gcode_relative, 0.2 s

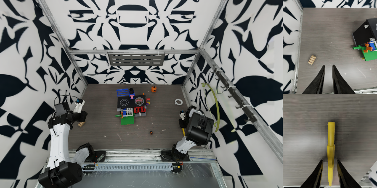R 217 -420 15, -1 0 -100, 2 -100 0, 34. L 240 354 207, 62 -7 -78, -10 -99 1, 21. Camera -129 -46 891, 63 -2 -77, -1 -100 1

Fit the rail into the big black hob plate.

T1 G91 G1 X-0.1 Y0.1 Z-0.4 A0.1 B0.1 C0.0 S34.2
T2 G91 G1 X0.0 Y0.0 Z0.0 A0.0 B0.0 C0.0 S22.2
